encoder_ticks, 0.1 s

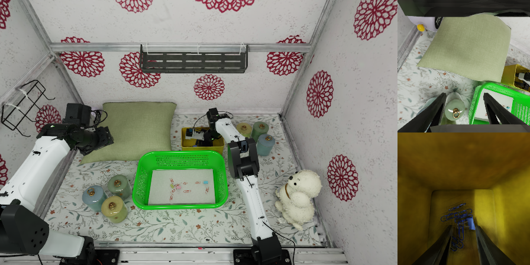R joints 15 154 135 -60 -33 -72, 508 -75 17, 3 56 -83, 100 0 3, 40. L joints -2 84 80 -55 0 -26, 362 292 234, 55 -2 -84, 33 -91 24, 70. Camera -143 -77 861, 67 0 -75, 0 -100 1
2220,3798,3582,1364,1669,1231,40,2023,2999,2959,1424,2046,1753,70

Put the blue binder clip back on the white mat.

2221,3820,3628,1339,1672,1232,39,2023,2999,2959,1424,2046,1753,70
